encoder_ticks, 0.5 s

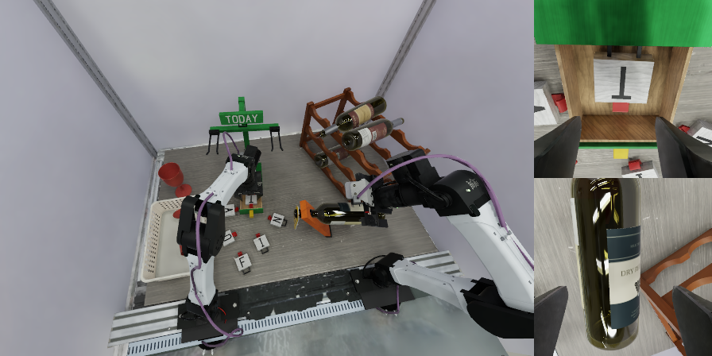R joints 20 61 80 -80 -19 -59, 186 -210 263, 32 47 -82, 95 -18 26, 87. L joints -27 120 98 -56 -5 -21, 375 118 65, 21 -2 -98, -9 -100 0, 59. Camera -27 107 824, 53 -8 -84, -17 -99 -1
2274,2739,2959,1140,1831,1380,87,1741,3415,3168,1405,1994,1812,59

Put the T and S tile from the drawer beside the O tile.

2274,2739,2959,1140,1831,1380,88,1738,3418,3108,1490,1996,1833,59
